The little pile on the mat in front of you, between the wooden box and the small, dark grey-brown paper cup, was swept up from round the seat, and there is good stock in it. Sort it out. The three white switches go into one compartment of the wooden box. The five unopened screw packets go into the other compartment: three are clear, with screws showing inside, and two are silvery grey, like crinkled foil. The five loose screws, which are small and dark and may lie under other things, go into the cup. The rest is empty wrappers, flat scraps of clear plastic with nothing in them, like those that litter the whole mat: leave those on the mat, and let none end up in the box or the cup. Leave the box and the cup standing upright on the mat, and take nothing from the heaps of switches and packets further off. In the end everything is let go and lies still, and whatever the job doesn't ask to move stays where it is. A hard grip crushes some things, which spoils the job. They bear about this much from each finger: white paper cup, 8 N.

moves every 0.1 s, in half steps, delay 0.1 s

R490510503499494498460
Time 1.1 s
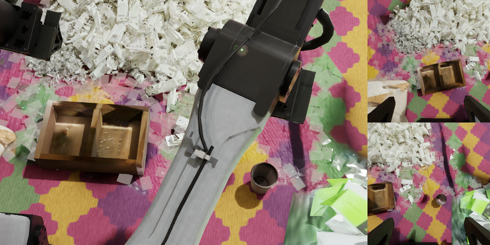C563 R528638335515588545596498471092 L443639361515589542595499470092

R478522505497486497460
R461560523487470493460
R447588537482456491460
R436612545476446489471
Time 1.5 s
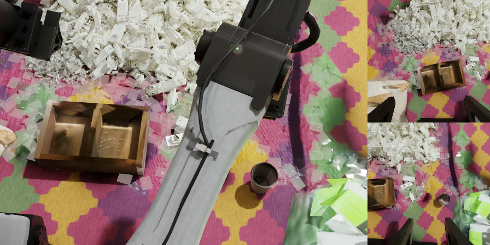C563 R524646337511590541598497480033 L443639361515589542595499470092

R434624543473442487491
R434628545473440487500
R434630543471438488500
R434628543473436487500
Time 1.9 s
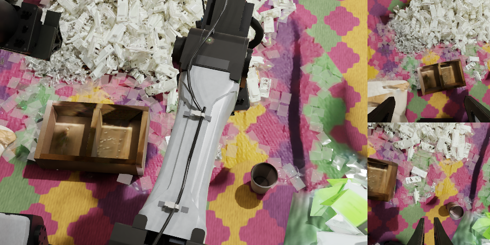C563 R513667345503595530599493512014 L443639361515589542595499470092

R433630542473436487500
R445630532473438487500
R457632524473438487500
R476616512478446490500
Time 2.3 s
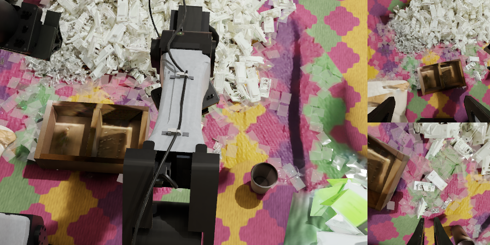C563 R502689352500599515590493544014 L443639360515589542595499470092

R489600504482452491500
R496568499489466493500
R496548499494476495500
R494524502499484496500
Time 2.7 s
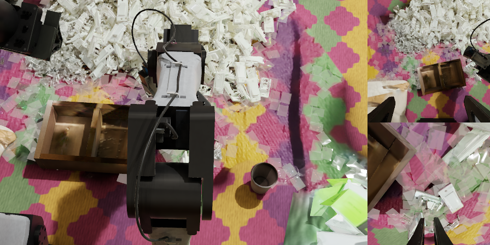C563 R501705353501600505579496562014 L443639360515589542595499470092

R494512502499490498500
R494506502499494498500
R495506504
R495506504
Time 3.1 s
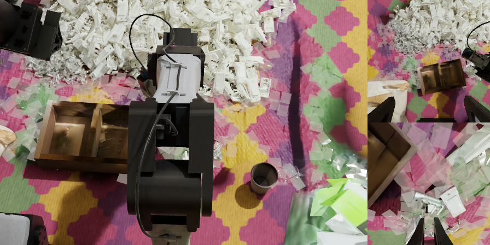C563 R501706353502600505576496564014 L443639360515589542595499470092

R494506502
R495504504
R497502503
hold
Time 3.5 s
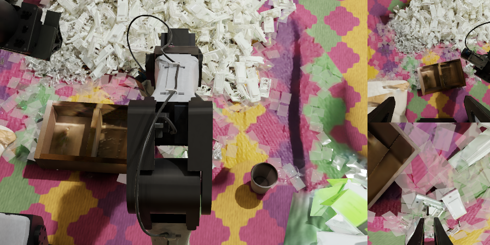C563 R500707353502600505575495566014 L443639360515589542595499470092

hold
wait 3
R497504505501498502500
R496510508
R497514505
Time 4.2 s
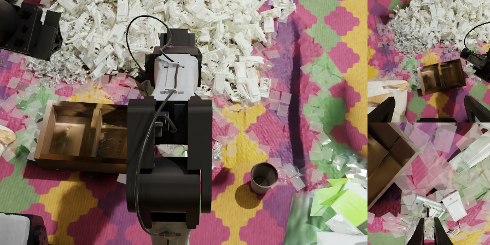C563 R500708354502600505575495566014 L443639360515589542595499470092

R497514499498498501500
R498510494
R498512492494500500500
R500510492
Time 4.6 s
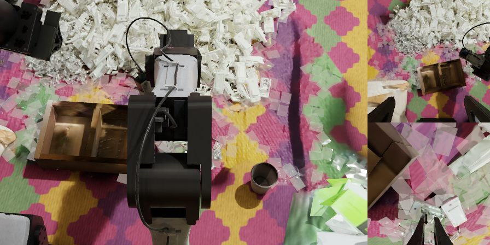C563 R500709354502600505574495567014 L443639360515589542595499470092

R498508494
R501504496
R501504496
R501504496
R501504496
R501504496
R501502496
R501502496
hold
R500502500498500501486
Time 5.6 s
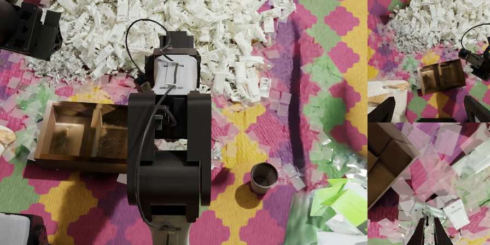C563 R499710354502600504574496567014 L443639360515589542595499470092

R500502500498500501486
hold
hold
hold
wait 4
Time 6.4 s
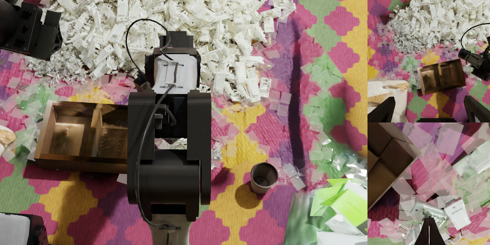C563 R499710354502600503574497567003 L443639360515589542595499470092

R501488504504500501498
R500476508511500501498
R501462510515500500498
R502448512519500500498
R518410509521516500498
R533378505523534501498
R564388484521550500498
R594412471521562500498
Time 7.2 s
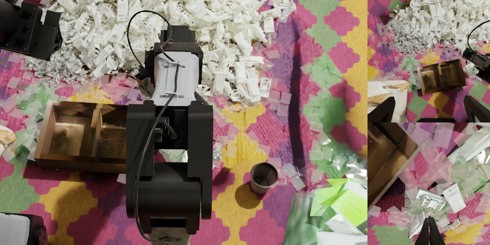C563 R502700352502600507581494559003 L443639360515589542595499470092

R621444444515570500498
R632468426511574501498
R633480417508574500498
R630480420508572500498
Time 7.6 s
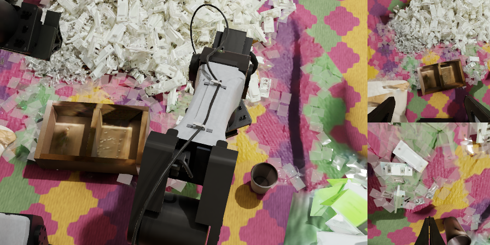C563 R521696344505599509596493528003 L443639360515589542595499470092

R608494431508562500498
R589510441506552500498
R557514459504534499498
R539510477506522498498
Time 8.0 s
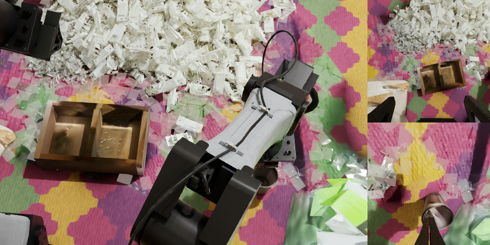C563 R539698332507600506600494495003 L443639360515589542595499470092

R519504488506512498498
R512500490504508499498
R506494494504506499498
R507494496506506498498
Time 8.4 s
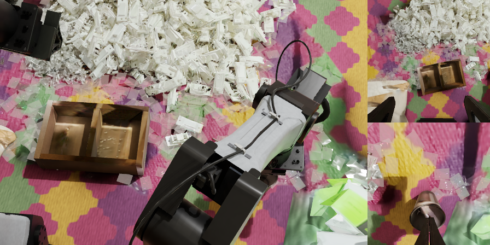C563 R542700330507600506599494489003 L443639360515589542595499470092

R505494496506506498498
R505492496506504498498
R504490499
R503490501
R501490502
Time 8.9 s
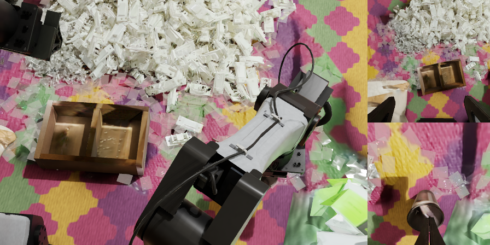C563 R543700329507600506599494488003 L443639360515589542595499470092

R499490503
R499494503
hold
hold
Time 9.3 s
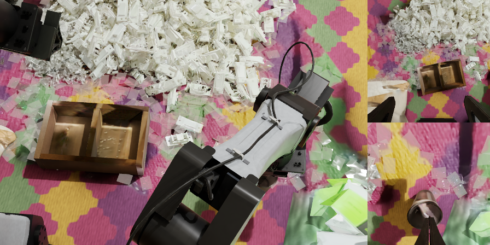C563 R543699330508599507599493487003 L443639360515589542595499470092

hold
hold
R498514501495500504498
R496526499492502507498
R494540495486502509498
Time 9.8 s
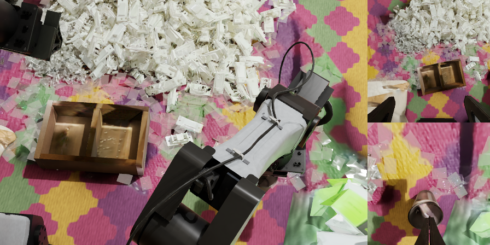C563 R543699330508599508599493487003 L443639360515589542595499470092

R492550494483500512498
R492546494485500511498
R494538494486498509498
R495524497491498505498
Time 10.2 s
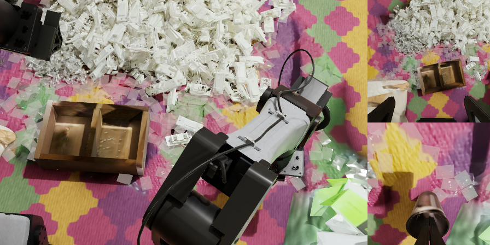C563 R542705329503600501599497487003 L443639360515589542595499470092

R497518499493498504498
R498514501495498504514
R498514501495498504507
R498512501
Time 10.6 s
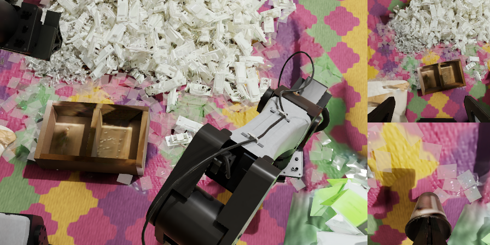C563 R542706328502600500599498487012 L443639360515589542595499470092

R498512501
R498508501
hold
hold
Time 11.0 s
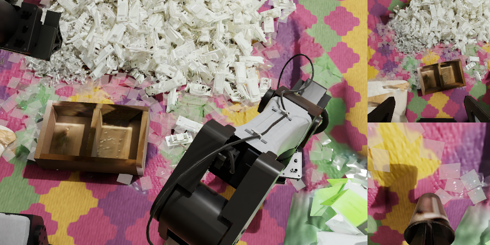C563 R541707328500600498599499487009 L443639360515589542595499470092

hold
R501498504
R503498503
R503496503
R503496503
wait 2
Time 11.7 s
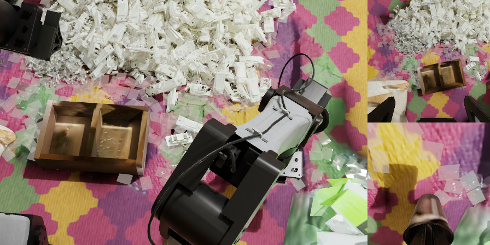C563 R542707328501600498599499487009 L443639360515589542595499470092

hold
R503486503505500496500
R504474505508500493500
R507460508514500490500
R510444512519500486500
R517418507517514486500 L513508496500496500460
R522398504512530492500 L528516489499494498460
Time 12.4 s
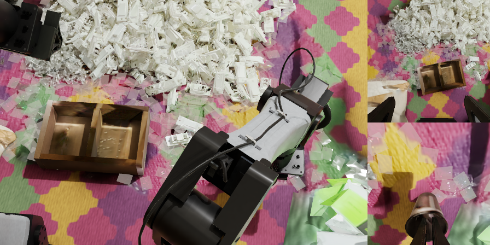C563 R543701330505600504599496486009 L443639360515590542595498470073

R540398488506554498500 L560548490491486499475
R558408470501572502500 L581572492485480500493
R566414455499584504500 L598592491480470502500
R567418452499588504500 L598602493478462503500
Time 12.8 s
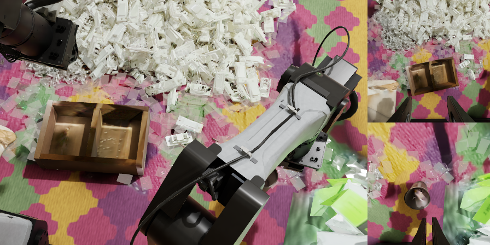C563 R550684325504600502591497458009 L457650358514593535596496471047

R560434456497580505500 L601606494476456503500
R549444464497570503500 L601606494478454503500
R534462475499552503500 L605604493480456502500
R526474482498540501500 L604604491479456500500
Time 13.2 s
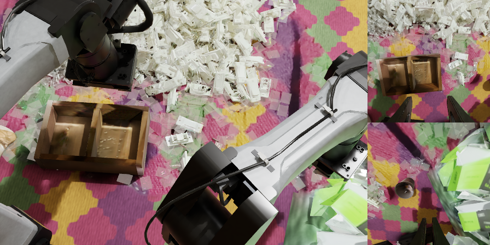C563 R558674320502600499572498431009 L474666357508597524599496484047

R510494484497526503500 L609600493479458500500
R500508487495516506500 L614596496480458498500
R496510489495510504500 L599608495480462498500
R496508489497508503500 L582614495482464497500
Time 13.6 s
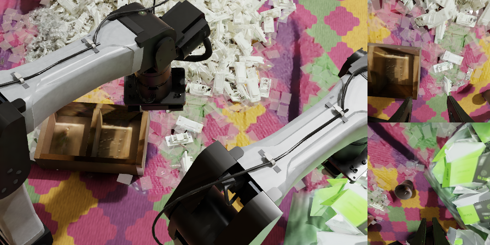C563 R560672318501600499564498423009 L491686354501599511600499502047

R497506490497506503500 L550604493482468497500
R497508490497506503500 L529596491482474497500
R497508490497506503500 L512572490487482498500
R497506490497506503500 L505554490491490499500
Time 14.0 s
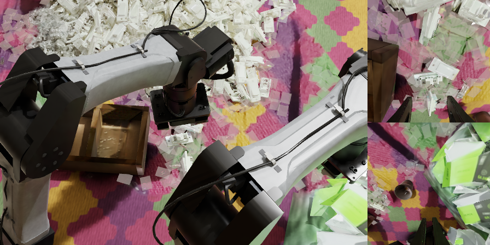C563 R560673318501600499564498423009 L499702355501600504599498517047

R497506490 L501532491494494500500
R498506492 L501518496
R496506495 L501512496
R496506495 L501512497
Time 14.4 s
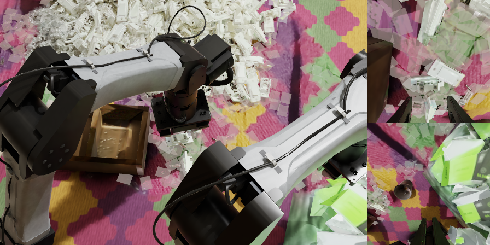C563 R560673317500600498562498421009 L499706354502600502598498520047

R497506497 L501510497
L501510497
L501508497
L502504499
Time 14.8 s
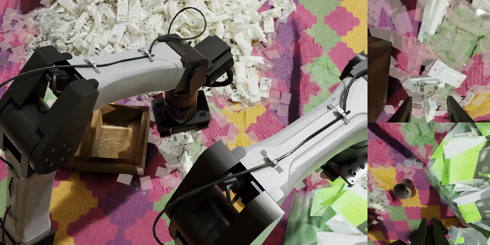C563 R559673317499600497562498421009 L499707353501600501598499521047

L500502500
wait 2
L501510497
L503518497499502504500
L498524494495502506500
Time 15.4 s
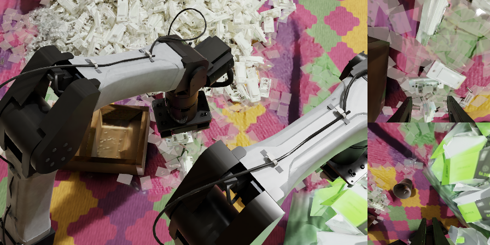C563 R559674317499600497562498421009 L499709354501600501598498521047

L498524494496502508500
L498518494497502505500
L501512496
L501508496499502503500
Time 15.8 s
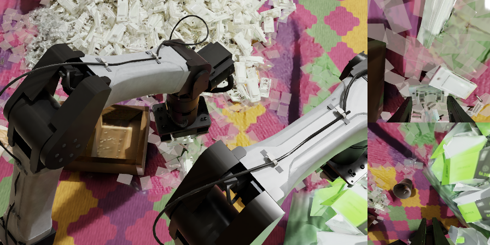C563 R559674317499600497562498421009 L499712353498600498598502521047

L501508496
L501506496
L501502496
hold
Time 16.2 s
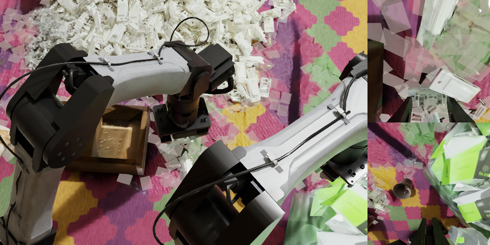C563 R559674317499600497562498421009 L499713353498600497598503521047

hold
hold
L501500497501502502460
L500500500501500502460
L498500501501500502466
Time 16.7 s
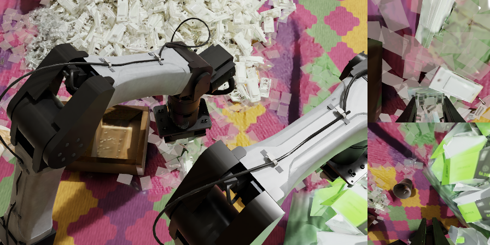C563 R559674317499600497562498421009 L499713352498600497598503520034

L499500503501500502466
L499500503501500502466
hold
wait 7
L504486505503500497490
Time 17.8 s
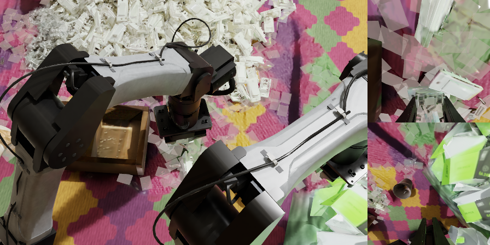C563 R559674317499600497562498421009 L499713352497600497598503520034

L506472506506500494490
L509458510510500491490
L512444513512500486490
L507404517514502485490
L504368520516504483490
L477364520514510483490
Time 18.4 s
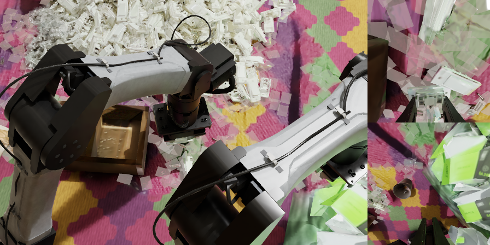C563 R559674317499600497562498421009 L498709352497600498598504520034

L447380518510514484490
L402420516505520490490
L380450518503524491490
L356474509500530494490
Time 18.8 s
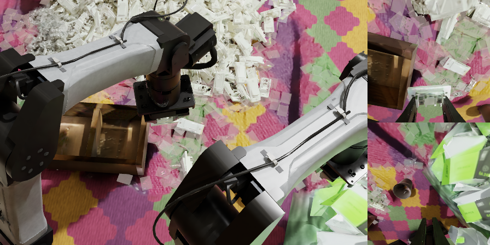C563 R559674317499600497562498421009 L486694356500600502599500515034

L346482504496534495490
L349484501498536494490
L356484501500540494490
L382494497500538492490
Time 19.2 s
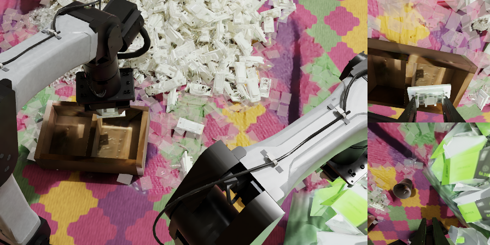C563 R559674317499600497562498421009 L462694358498600499600502508034

L405506496500536492490
L439516492500530492490
L464520490500524492490
L487510491500518492490
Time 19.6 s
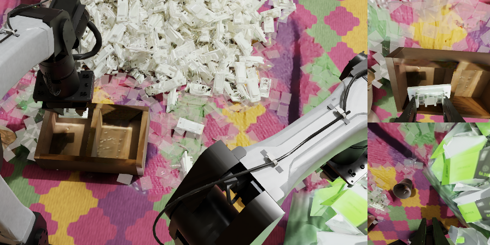C563 R559674317499600497562498421009 L445697359498600496600502494034

L498502492501510491490
L502498493501506491490
L502498493501504491490
L501498491501502491490
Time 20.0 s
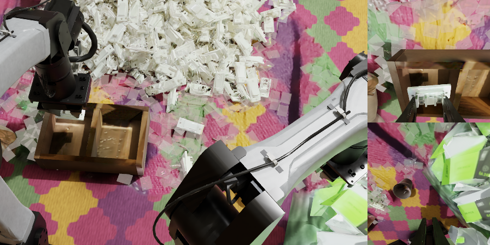C563 R559674317499600497562498421009 L444697359498600496600502490034

L503498491501500491490
L504496492502500493490
L506492498505500494490
L503490501
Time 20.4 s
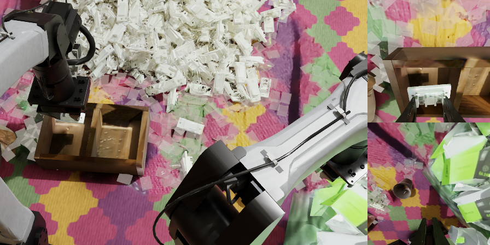C563 R559674317499600497562498421009 L444698358501600495599499490034

L501494502
hold
hold
hold
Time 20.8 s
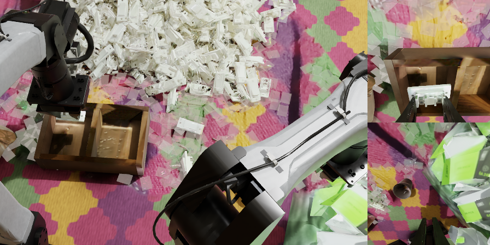C563 R559674317499600497562498421009 L444697358502600497599498490034

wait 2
L502512499
L504524499
L503542495
L501552496
L500556494494500502490
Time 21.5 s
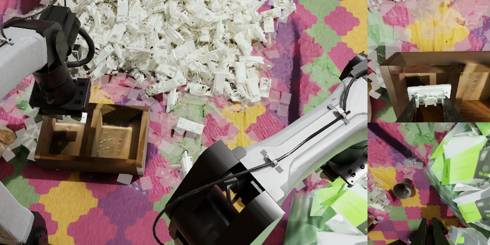C563 R559674317499600497562498421009 L445702359502600500599498490034

L501556491492500502490
L501550491490500503490
L501540489490500503490
L500526494492500502490
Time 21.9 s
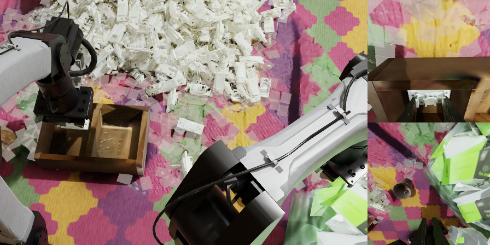C563 R559674317499600497562498421009 L445708359502600499599498490034

L500518494492500502490
L500516494494500502514
L503516495494500502509
L502516493494500502508
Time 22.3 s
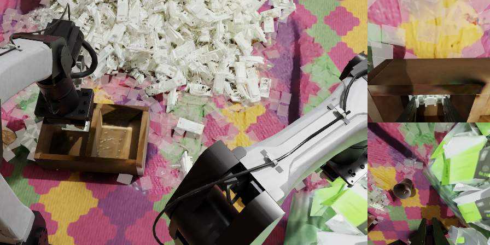C563 R559674317499600497562498421009 L444709359502600499599498490044

L503514495492500502500
L501512496494500502500
L499506498
hold
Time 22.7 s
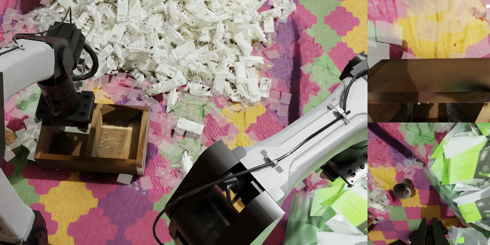C563 R559674317499600497562498421009 L444711358502600496599498490044

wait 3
L502486506506500498500
L503474510510500499500
L505458515518500497500
L504442520524500497500
L509416522524506495489
L512400524518510497489
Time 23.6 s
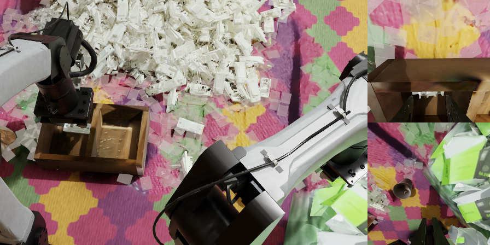C563 R559674317499600497562498421009 L444705359503600502599498490038

L537416526515532500494
L563440529515552500500
L591466516511576501500
L605478514509590503500
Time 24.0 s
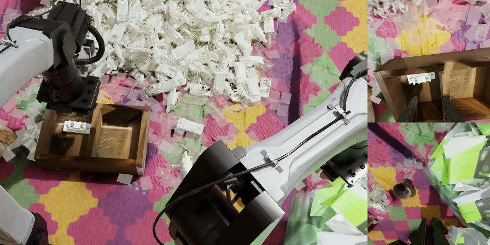C563 R559674317499600497562498421009 L451697360503600504597498474033

L617486512508598504500
L619488511506602506500
L619488511508602506500
L617488514508604504500
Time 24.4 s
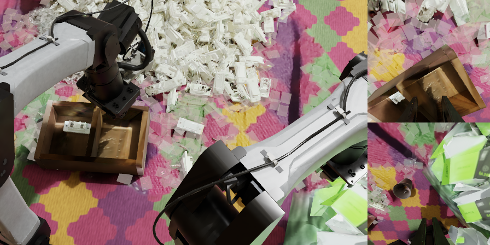C563 R559674317499600497562498421009 L471696361504600504573500431033

L617488512508604506500
L619488511508606504500
L618492510508606504500
L618498510508606504500
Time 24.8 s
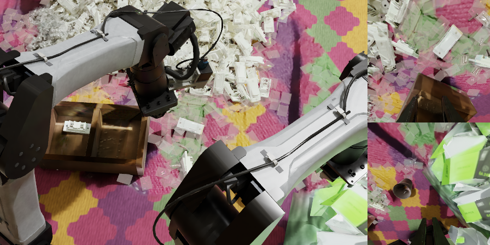C563 R559674317499600497562498421009 L493696362503600503522502402033

L597522510508600504500
L578542507508594504500
L539548505506568505500
L517544501503546503500
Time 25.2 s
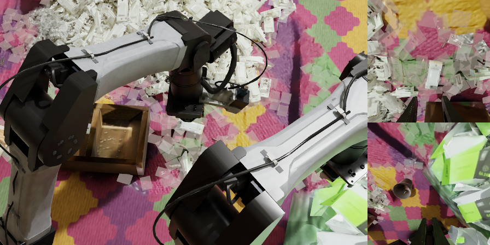C563 R559674317499600497562498421009 L506702362502600502481502402033

L504522501503526501500
L498514494499516503500
L496512495499510503500
L499510496499506503500
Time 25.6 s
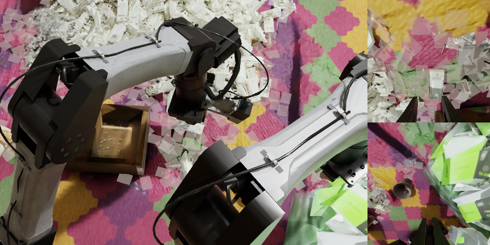C563 R559674317499600497562498421009 L507705363502600503468504405033

L498510494
L499510496
L499508496
L499506496
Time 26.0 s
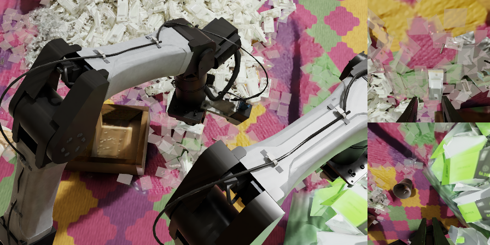C563 R559674317499600497562498421009 L507706363502600503467503406033

hold
hold
hold
hold
